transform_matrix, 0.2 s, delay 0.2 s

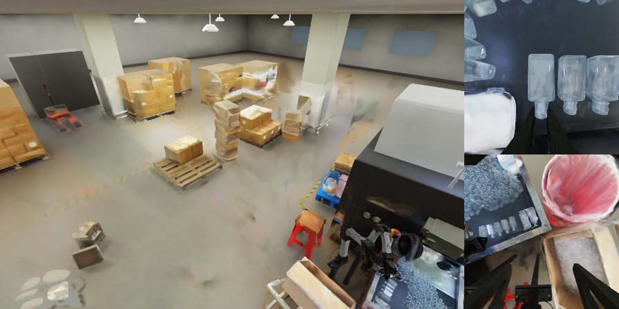R 280 -241 309, 47 -2 -88, -1 -100 1, 92. L 312 83 27, 36 10 -93, 26 -97 0, 17. Camera 671 -1676 2077, -76 36 -54, 43 90 0
right matrix: 0.883 -0.010 0.468 0.280 -0.003 -1.000 -0.017 -0.241 0.469 0.014 -0.883 0.309; gripper: 0.092
left matrix: 0.897 0.259 0.357 0.312 0.239 -0.966 0.098 0.083 0.371 -0.003 -0.929 0.027; gripper: 0.017

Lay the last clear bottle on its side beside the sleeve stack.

right matrix: 0.883 -0.009 0.469 0.280 -0.001 -1.000 -0.017 -0.241 0.469 0.015 -0.883 0.309
left matrix: 0.906 0.259 0.334 0.307 0.240 -0.966 0.097 0.085 0.348 -0.008 -0.938 0.018; gripper: 0.014
